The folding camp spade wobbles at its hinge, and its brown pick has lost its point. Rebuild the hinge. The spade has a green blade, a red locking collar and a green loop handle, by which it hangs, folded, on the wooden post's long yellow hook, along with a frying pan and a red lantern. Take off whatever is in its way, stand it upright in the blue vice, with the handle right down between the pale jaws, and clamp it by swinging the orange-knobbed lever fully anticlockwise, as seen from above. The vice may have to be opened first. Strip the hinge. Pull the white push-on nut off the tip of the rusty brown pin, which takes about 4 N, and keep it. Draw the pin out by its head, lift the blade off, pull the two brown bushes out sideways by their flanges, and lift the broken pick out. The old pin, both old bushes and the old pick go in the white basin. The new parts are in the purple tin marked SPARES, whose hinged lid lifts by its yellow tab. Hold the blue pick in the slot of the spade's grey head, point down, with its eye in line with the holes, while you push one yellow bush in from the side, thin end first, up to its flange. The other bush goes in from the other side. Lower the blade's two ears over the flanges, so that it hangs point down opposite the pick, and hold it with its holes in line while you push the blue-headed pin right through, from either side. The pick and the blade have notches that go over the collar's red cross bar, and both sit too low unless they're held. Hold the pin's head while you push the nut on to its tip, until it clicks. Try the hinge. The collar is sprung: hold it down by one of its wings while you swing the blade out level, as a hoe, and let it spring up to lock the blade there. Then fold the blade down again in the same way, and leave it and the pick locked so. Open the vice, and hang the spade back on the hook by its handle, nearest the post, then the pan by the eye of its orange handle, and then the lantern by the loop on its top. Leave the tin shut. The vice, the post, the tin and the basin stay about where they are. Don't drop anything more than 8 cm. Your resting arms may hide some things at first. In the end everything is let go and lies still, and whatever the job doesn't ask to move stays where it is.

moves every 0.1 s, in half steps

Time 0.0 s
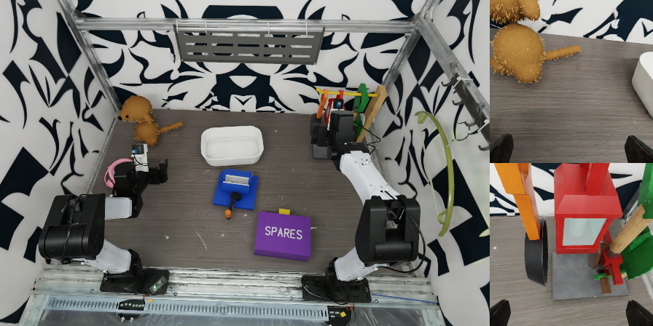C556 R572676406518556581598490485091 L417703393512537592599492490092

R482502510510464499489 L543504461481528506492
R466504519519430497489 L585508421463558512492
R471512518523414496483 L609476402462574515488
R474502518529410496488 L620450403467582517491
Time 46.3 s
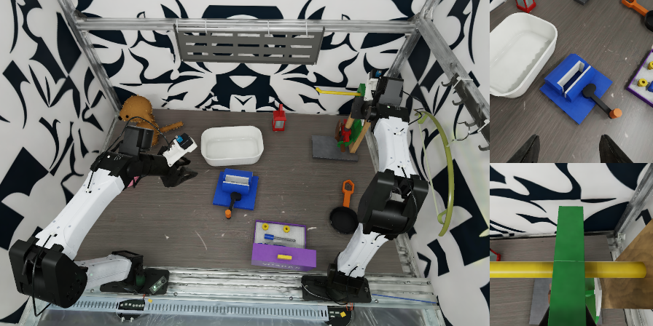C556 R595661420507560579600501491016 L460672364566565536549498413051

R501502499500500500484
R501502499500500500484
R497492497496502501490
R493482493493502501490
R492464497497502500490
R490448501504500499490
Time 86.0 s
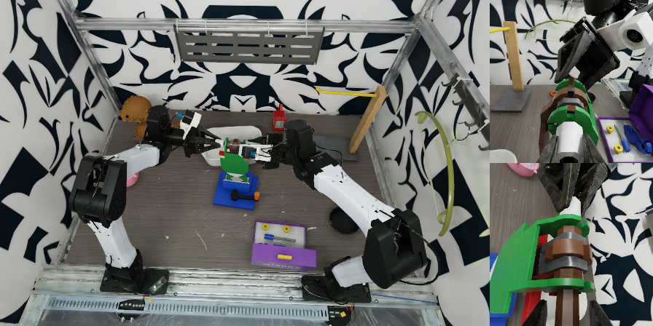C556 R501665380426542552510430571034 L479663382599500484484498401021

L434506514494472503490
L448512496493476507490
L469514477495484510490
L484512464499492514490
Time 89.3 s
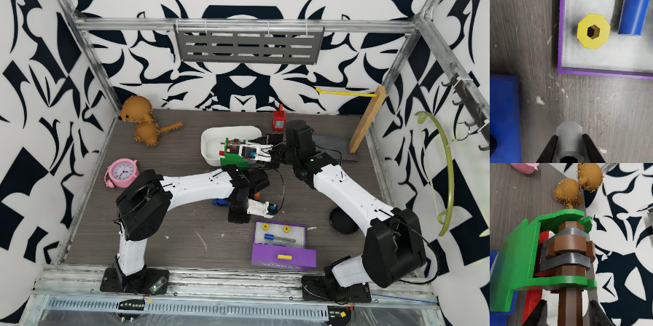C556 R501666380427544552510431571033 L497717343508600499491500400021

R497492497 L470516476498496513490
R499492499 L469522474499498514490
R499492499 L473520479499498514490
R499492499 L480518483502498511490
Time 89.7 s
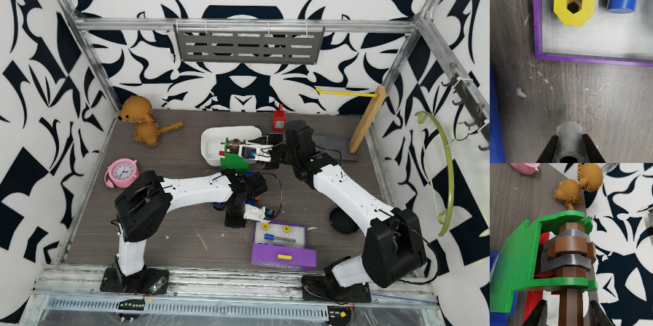C556 R501666380426543552510431572033 L494720339504600497491498400021

R499492499 L485514489502498509490
R499494499 L482518489502498509490
R500494500 L485520492502498509490
R500494500 L489520497504496507490
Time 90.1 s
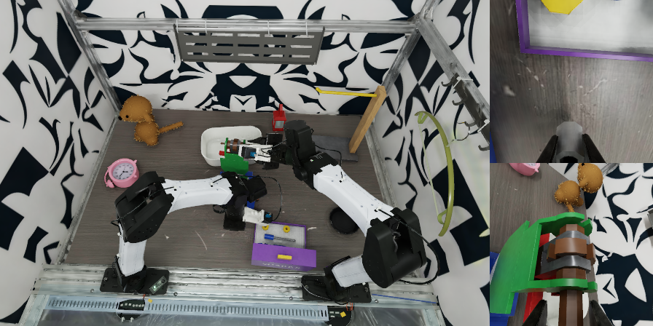C556 R501666380426543552510431572033 L492721338502600497491497400021

R500494500 L492522497503498506490
L492522497503498506490
L492520497503498506490
L493516498503498506490
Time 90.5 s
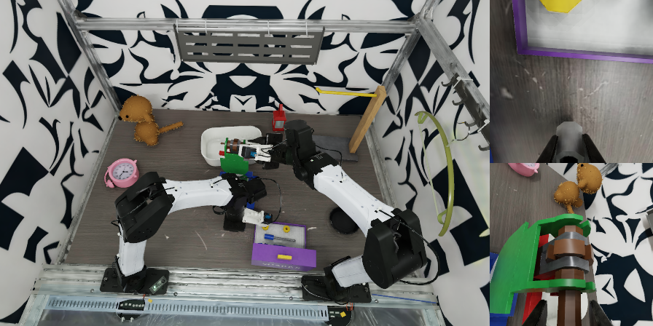C556 R501665380426543552510430571033 L492722338502600498491498400021

L490514498503498506490
L490514498501498507490
L489514497501498507490
L492512497500498506490
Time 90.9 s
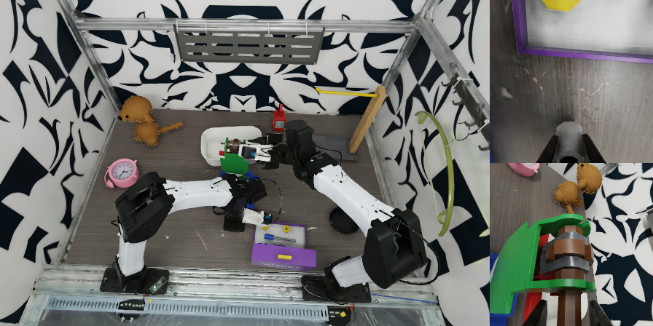C556 R501665380426543552510430571033 L492723338501600499491499400021

L493510498
L496508498
L496508498
L497506500
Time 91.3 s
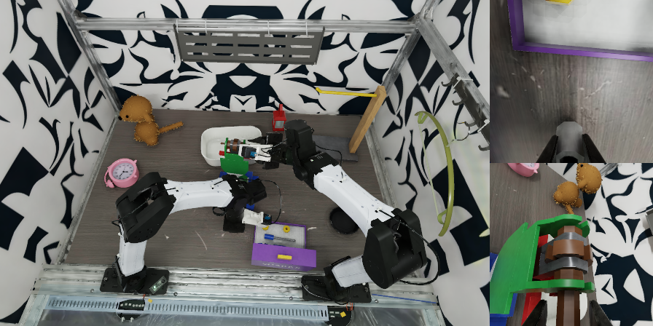C556 R501665380426543552510430571033 L491724338500600499492499400021

L499504499
hold
hold
hold
hold
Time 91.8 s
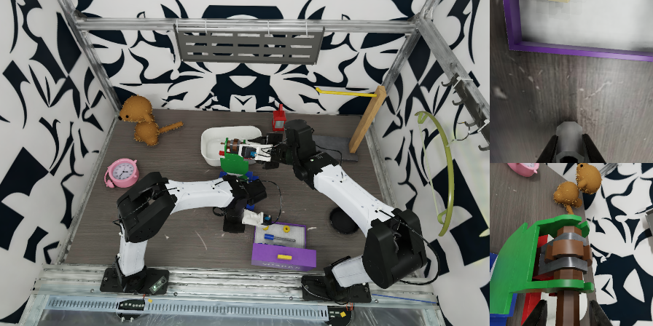C556 R501665380426542552510430571033 L491724338500600498492498400021

R500502500500500500466 L503508503501500501490
R500502500500500500466 L505516506503502503490
R501502501500500500484 L504516504
R500502500500500500484 L507512505
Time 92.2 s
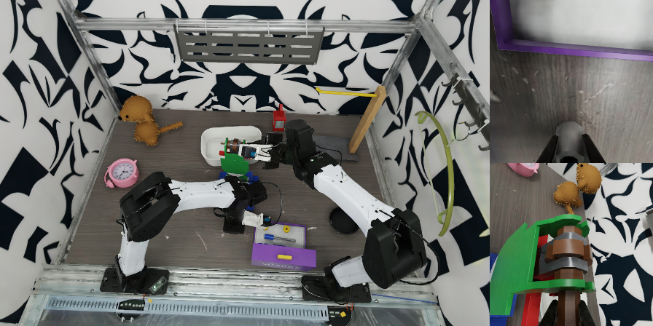C556 R501665380426543552510430571016 L491726338497600498492498400021

R500502500500500500484 L508508506
L507508505
R514502495500498500490 L508506503503500497518
R527502492500496500490 L508508503503500497518
R540504488 L508508503503500497516
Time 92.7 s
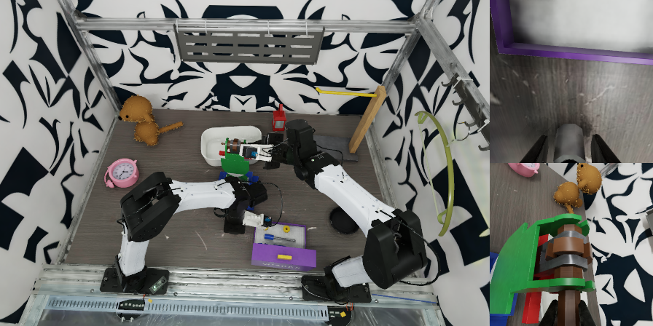C556 R502665379425543551510431571016 L491726338498600499492498400037

R550504484 L506504503
R555504480500494500490 L500466497497504494500
R559506479500494500490 L496426493493506490500
R563508478499492499490 L489398512492510461500
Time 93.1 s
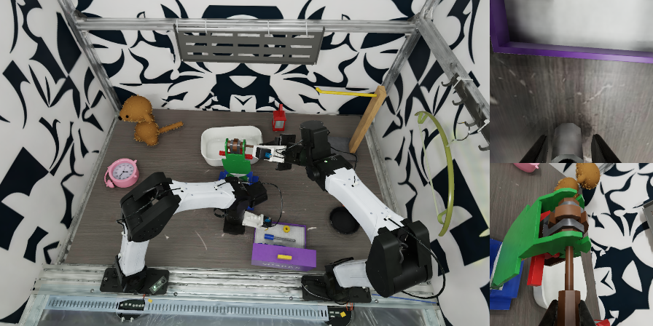C556 R510665378425542551510431571016 L491726337497600498491498400038

R564508475499492499490 L490372533492512432500
R568506479500496500490 L475366550492510416500
R570506485500500500490 L470376551492512413500
R550506490 L475386541490516412500
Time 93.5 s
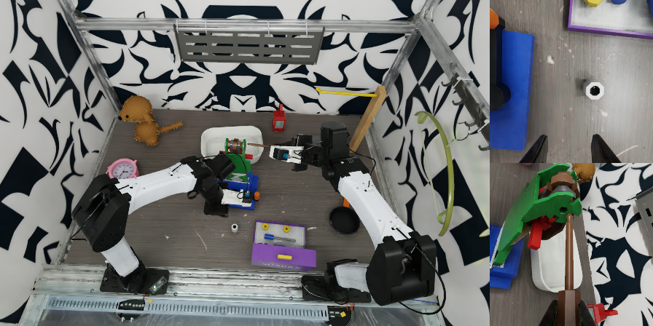C556 R523663378426540554512429569016 L483707346533594495493497400038

R523514487 L477388534492518410500
R502526517476500494490 L476380533494518406500
R500532551457508491490 L476370533497518404500
R473552605454512490490 L475360544500514398500
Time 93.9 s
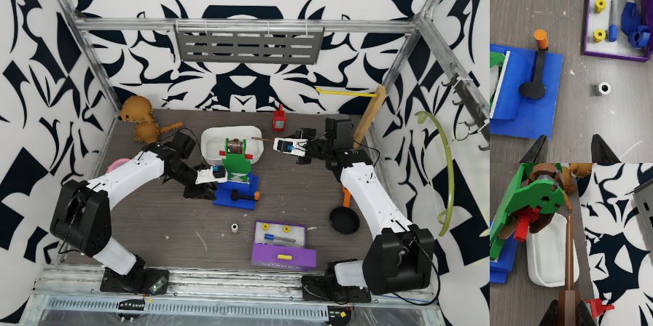C556 R524661384427544553512433573016 L475694356567574491493494400038

R445584633457516491490 L475350552501510394500
R428620624457514491490 L488350567503508398500
R429626615461514489490 L499360576501506405500
R436614609465514491490 L516376572501508418500
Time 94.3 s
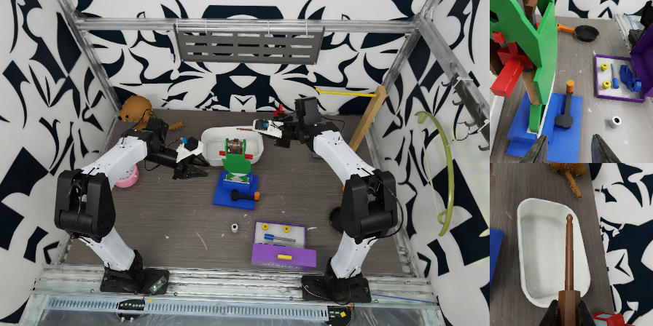C556 R512674402430555546512446583016 L470680368590543493494496400038

R439606606468514491490 L525384569504506427500
R431618605464514490490 L528394558507506439500
R425636605457514488490 L527404551510506451500
R432630577458514486490 L522414537509508459500
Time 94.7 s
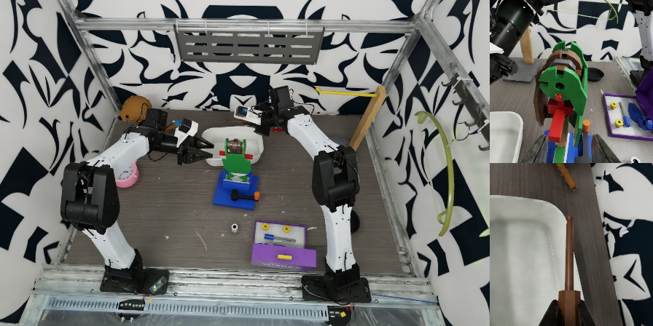C556 R499686423433560542514454588016 L474669379598518494494498400038

R444618545460514488490 L517422525509508465500
R467622511468512491490 L516444512504508472500
R476626503478510493490 L514460504501508477500
R496656487479506492490 L509466498504508483500
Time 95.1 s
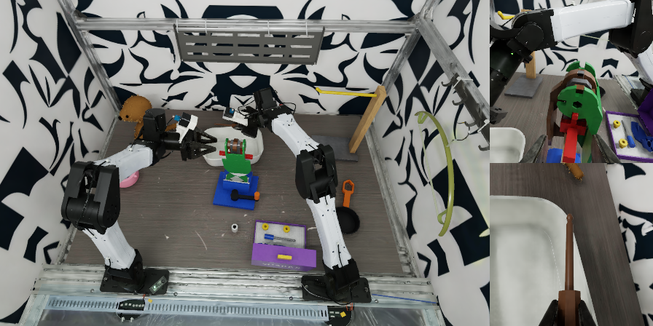C556 R489700430435566538517464592016 L477667383600504494495494400038

R507684483478504490490 L504470496508508488500
R511654482481504490490 L502466493512508492500
R510606491488504492490 L499468490513508494500
R507554496493502495490 L499476490510506496500
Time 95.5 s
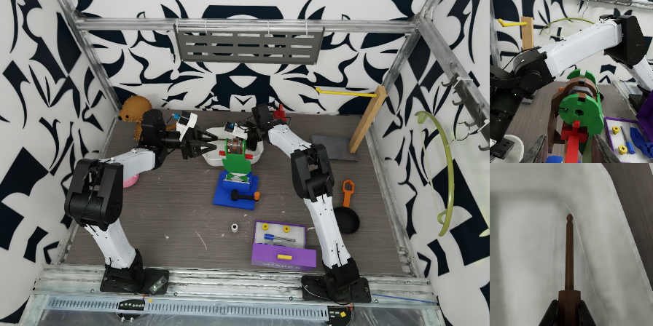C556 R490717427438571533517471594016 L477665383600501493493494400038

R503530500 L499482490509506498500
R504532496494502497490 L499488493507504499500
R506534495493502495490 L500492494506502500500
R506534495493502495490 L500492497
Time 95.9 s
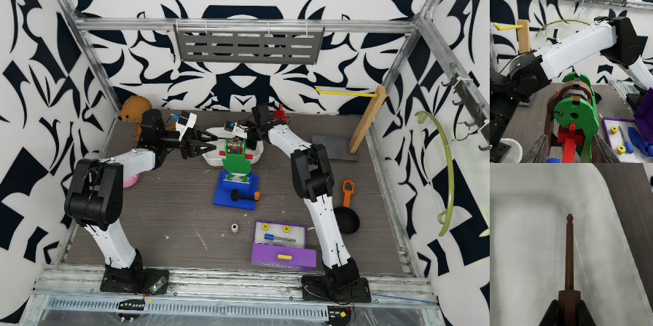C556 R489717428437570534517470594016 L477664383600500491491496400038

R505534493493500495490 L500492497
R505528493493500495490 L499488499
R503516494 L499486499
R502502496 L500486500
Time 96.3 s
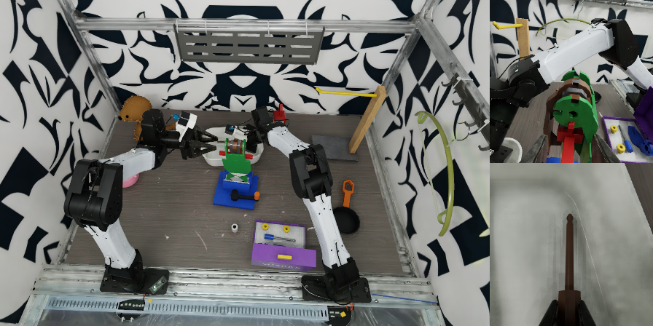C556 R490722427439572532517472594016 L477664382600501491491496400038

R500496497 L500488500
R500494500 L500496500
R499492501
R499492501
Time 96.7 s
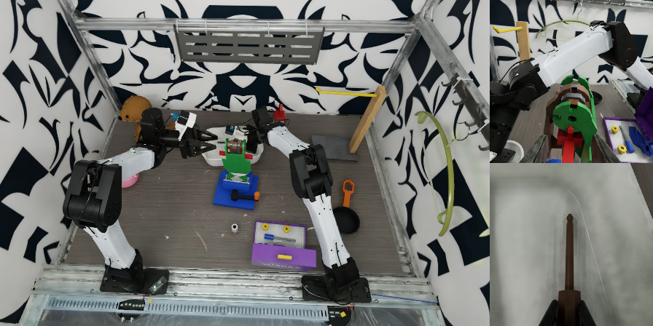C556 R490722427439573532517473595016 L477663382600501491491498400038

R499492501
R499496501
R499496501
R499496501
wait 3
R500498500501500501514
R500498500501500501514
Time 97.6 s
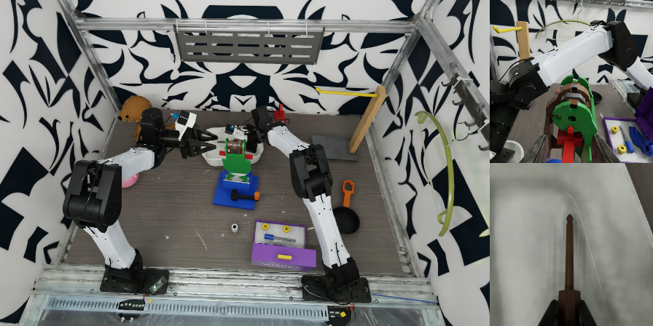C556 R490722427439573532517473595022 L477663382600501491491498400038

R500498500501500501512
hold
hold
hold
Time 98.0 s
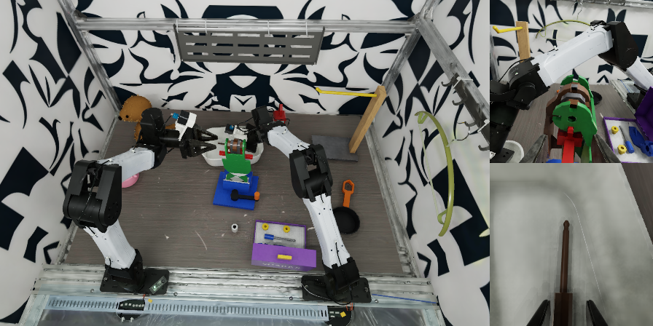C556 R490721428439572533517472594029 L477663382600501491491498400038

R512460492
R523416487497502500500
R546382494505510509500
R562354503516516515500
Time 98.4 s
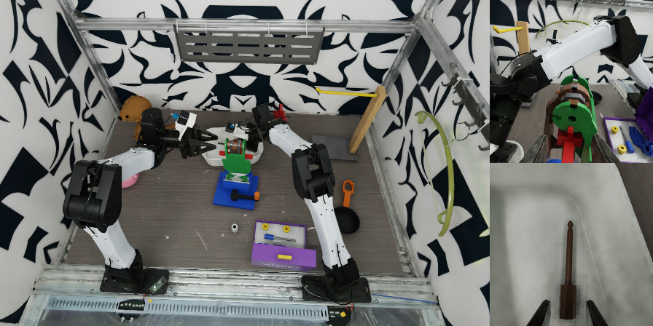C556 R492715425439573532518473595029 L477663382600501491491498400038

R609372504523532522500
R640404509523544528500
R649438492518552529500
R639444488518556529500
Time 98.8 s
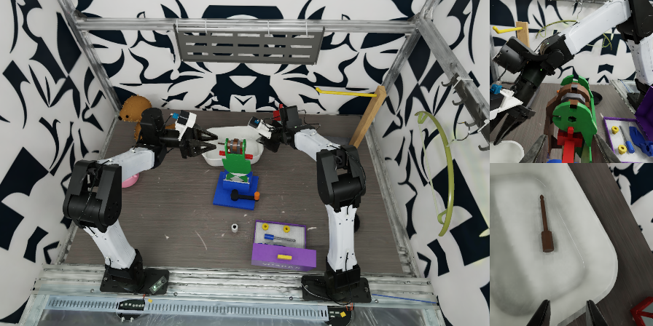C556 R515706420442565549541471587029 L477663382600501491491498400038

R602430464520558531510
R579410450523562528510
R549392429523566528515
R534386415523570528510
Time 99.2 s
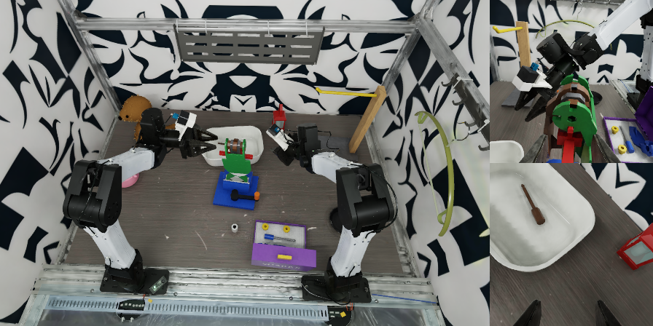C556 R527699406453558567566473570045 L477663382600501491491498400038

R521390401521572527515
R521400392518574526510
R527406390518578526514
R534410389517580525510
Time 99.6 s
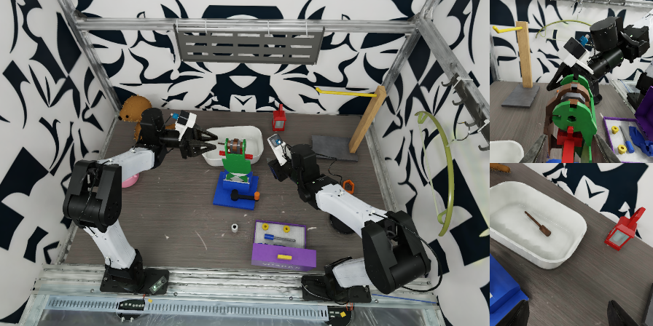C556 R524684385467546583585476547064 L477663382600501491491498400038

R526420401517578525514
R520432415517578525509
R498454435514576525507
R480466448513576523500
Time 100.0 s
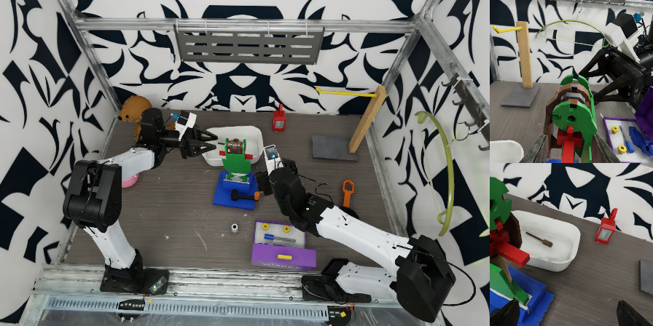C556 R517674368484536592596484524077 L477663382600501491491498400038

R448464472516574523500
R423466486519572524500
R392470500519562524500
R374472506517550519500
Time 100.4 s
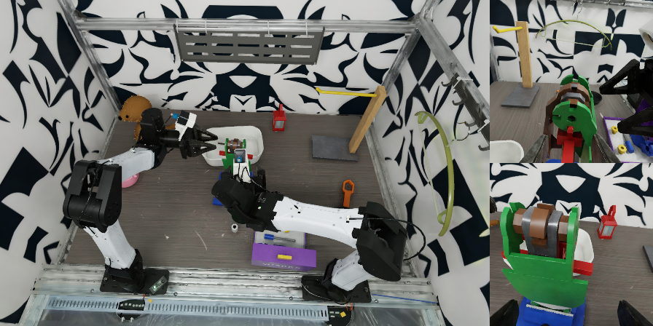C556 R494671366502533595600493500078 L477663382600501491491498400038

R426474507516538515500
R487480504512528508500
R534486499510522499500
R532482503509518498500
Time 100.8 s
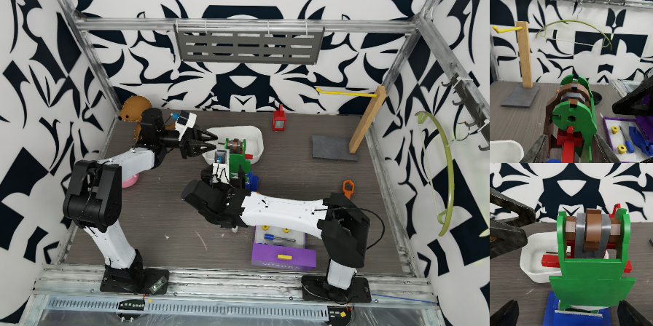C556 R486671365509531595600498492078 L477663382600501491491498400038

R525480504509514498500
R521478505510512499500
R515482505507508499500
R510486505506506500500
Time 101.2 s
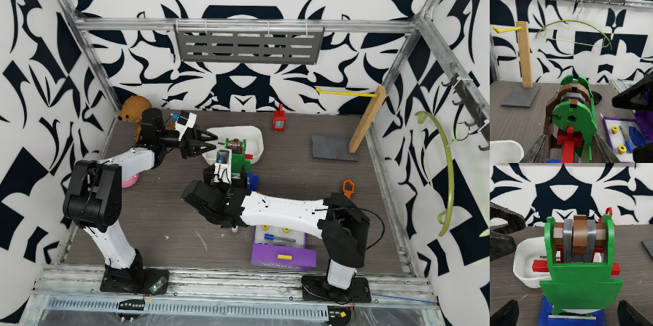C556 R488669365512528595599497488078 L477663382600501491491498400038

R507490505
R504494504
hold
hold
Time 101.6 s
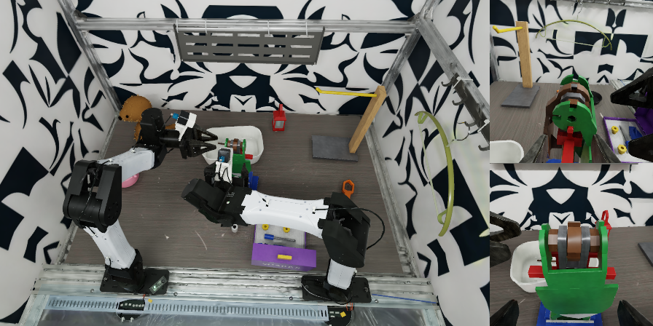C556 R489668366514527595599498486078 L477663382600501491491498400038

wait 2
R503500527500494503500
R506502554500490503500
R512510559499492501500
R505514547499492501500
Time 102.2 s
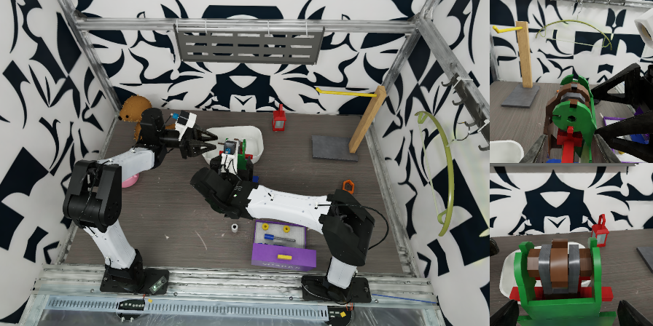C556 R492669373516526595599498484078 L477663382600501491491498400038

R493512522497490500500
R491514511496492501500
R489516502494492500500
R491516502494492500500
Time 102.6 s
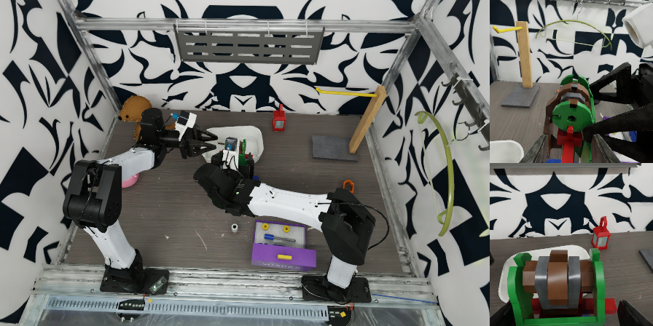C556 R493668376515525595599499484078 L477663382600501491491498400038

R490516501496492498500
R492516500496494498500
R492516500496494498500
R493516498494494500500
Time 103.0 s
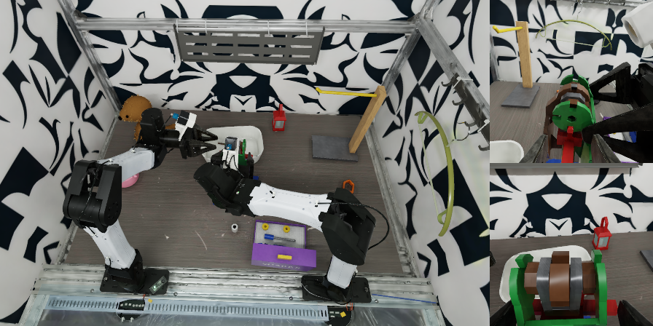C556 R492669376515526596599499485078 L477663382600501491491498400038

R493516498496494498500
R496512498
R497508500
hold
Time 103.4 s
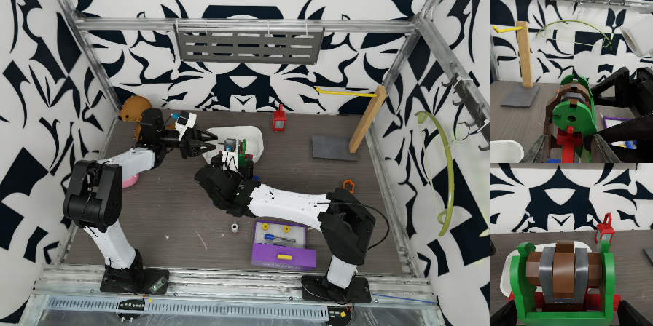C556 R492671376513527595599498488078 L477663382600501491491498400038

hold
hold
hold
hold
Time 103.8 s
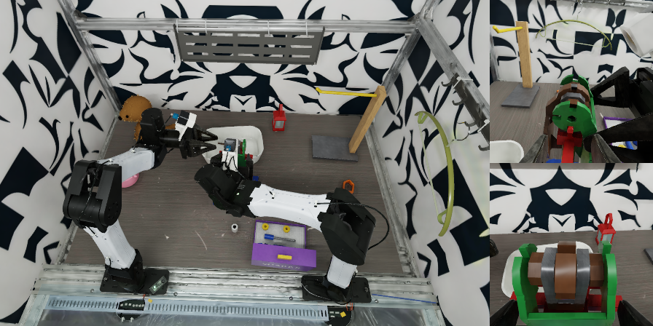C556 R492670376512527595599498488078 L477663382600501491491498400038

R500500500500500500460
R500500500500500500460
R501500499500502500460
R501500499500502500460
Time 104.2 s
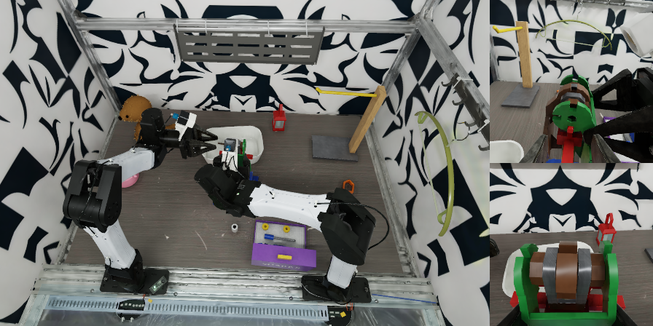C556 R491670376512527595599498488060 L477663382600501491491498400038

R501500499500502500460
R503492500
R503484500
R503476500
R501466499
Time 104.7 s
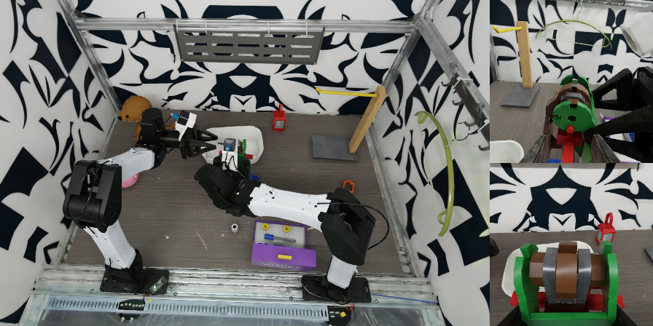C556 R492670376512528595599497488060 L477663382600501491491498400038

R500468500
R501468501
R501468501
R501468501506502503490
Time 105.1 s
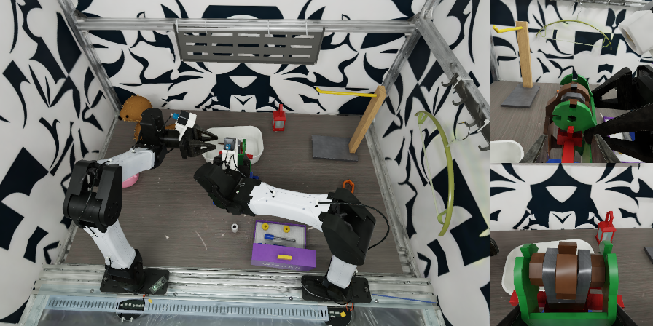C556 R492670376512530595599497488060 L477663382600501491491498400038

R501468501506502503490
R501468501506502503490
R501470501506502503490
R501470501507502502490
R501470501507502502490
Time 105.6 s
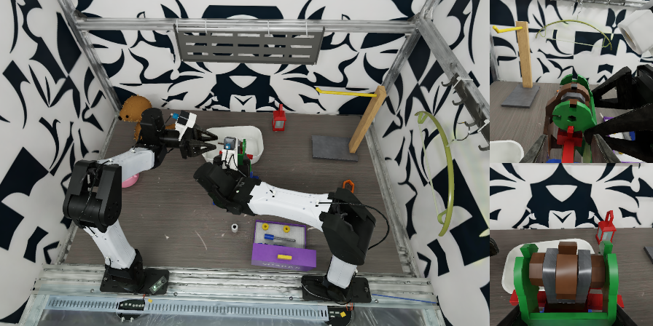C556 R492670376512530595599497489060 L477663382600501491491498400038

R501470501507502502490
R501472501507502502490
R501472501507502502490
R501472501507502502490
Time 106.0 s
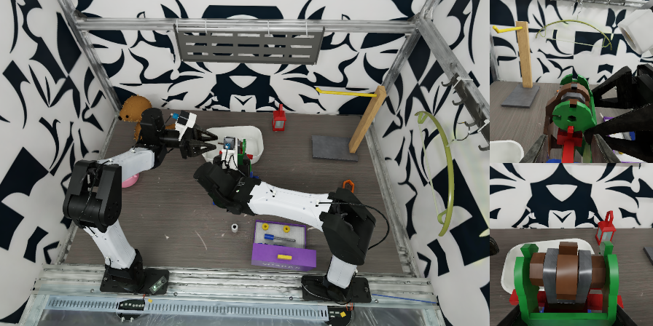C556 R492670376512530595599496489060 L477663382600501491491498400038

R501474501507504505490
R503474503508504506490
R503476503507504507490
R503476503507504507490
R501476501507504507490
R501476501507504507490
R503478503507504507490
R503478503507504507490
R503478503507504507490
R501478501507504507490
R501478501507504507490
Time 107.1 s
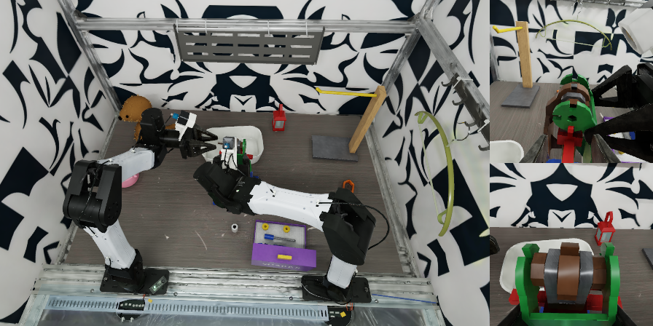C556 R492670376512531594599494490060 L477663382600501491491498400038

R501480501507504507490
R503480503507504507490
R503480503507504507490
R503480503507504507490
R501482501507504507490
R501482501505504506490
hold
R499566499485494489490
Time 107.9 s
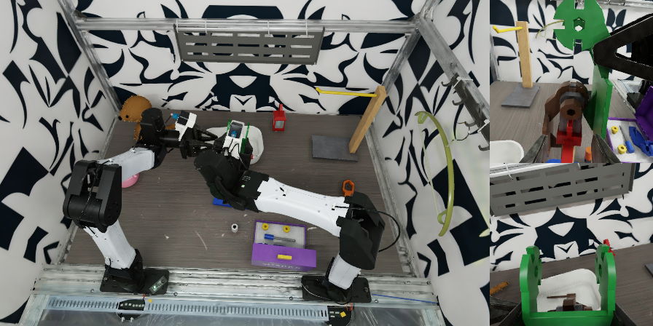C556 R493649376515516598598514483059 L477663382600501491491498400038

R486634502469486469490
R483642505469486466490
R484634503469486466490
R482610498472484472490
